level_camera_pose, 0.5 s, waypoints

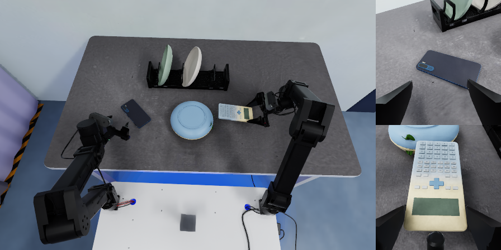R 287 829 488, -80 60 3, 7 5 100, 80. L -286 788 424, 25 50 83, 93 11 -35, 75. Camera 882, 1 89 46, 100 -1 0
R572707372420560503507505600080 L429697356525550583593511465075

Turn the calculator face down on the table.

R564693375409534525532517593073 L428697356525550583593511465074
